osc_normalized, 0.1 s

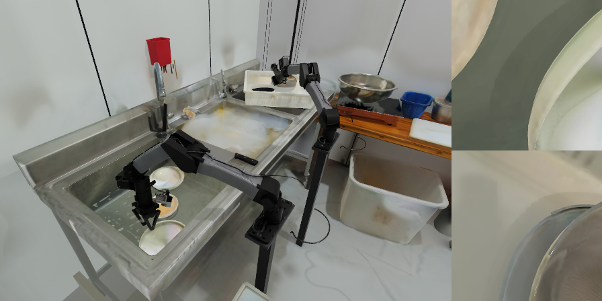R 524 -789 152, 60 -56 -57, -54 -81 24, 3. L 425 501 -61, -25 25 -93, -95 10 29, 55. Camera -193 848 707, 48 -68 -55, -82 -58 0

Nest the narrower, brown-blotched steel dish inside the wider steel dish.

[0.000, 0.000, 0.000, 0.000, 0.000, 0.000, 1.00, 0.004, 0.001, 0.001, 0.000, 0.000, 0.000, -0.21]
